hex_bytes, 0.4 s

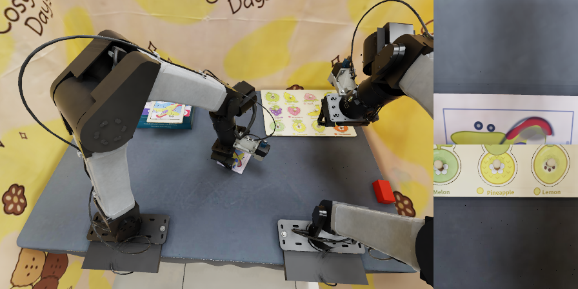R 285 400 327, 0 94 33, 100 0 1, 46. L 48 542 307, 23 97 -12, -46 0 -89, 81. Camera 558, -1 84 54, 100 1 0

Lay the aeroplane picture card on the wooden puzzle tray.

8008008008008008007F38647CC6CC869827827290
